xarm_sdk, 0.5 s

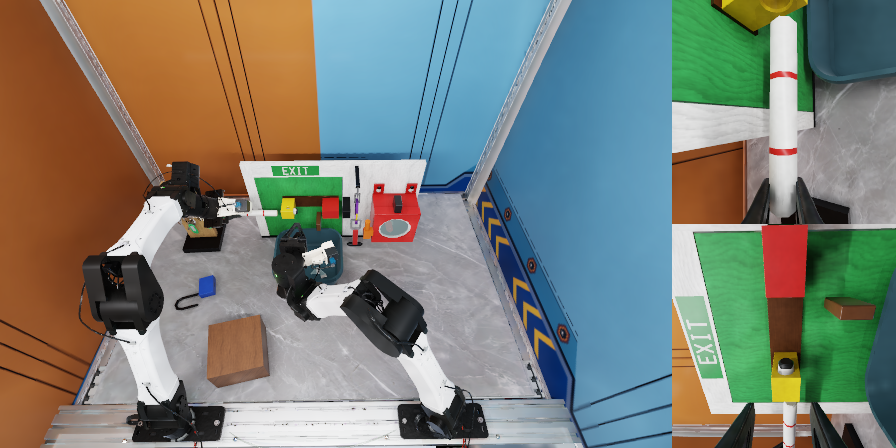R 435 44 187, 100 -4 0, 0 1 -100, 40. L 510 228 185, 48 -48 -74, -84 2 -55, 18. Camera -123 -69 888, 64 0 -77, -1 -100 -1
right.set_servo_cartesian([435.1, 43.6, 187.5, -90.3, 0.7, -92.5])
right.set_gripper_position(357)
left.set_servo_cartesian([510.0, 227.8, 184.5, -143.5, -23.0, -107.2])
left.set_gripper_position(163)

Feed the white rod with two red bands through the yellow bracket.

right.set_gripper_position(355)
left.set_servo_cartesian([511.0, 211.8, 190.1, -142.6, -23.3, -107.2])
left.set_gripper_position(135)
